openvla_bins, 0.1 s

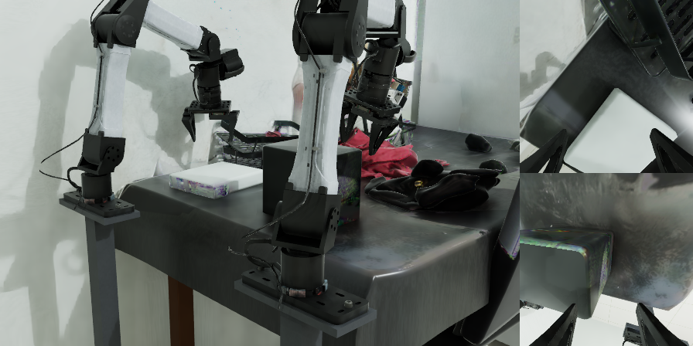R 191 -59 1194, -18 89 41, 70 41 -59, 65. L -123 -95 1610, 3 89 46, 100 1 -9, 95. Camera 401, 0 -97 -24

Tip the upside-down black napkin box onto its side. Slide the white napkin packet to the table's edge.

127 129 129 128 128 129 174 129 132 131 127 124 127 255
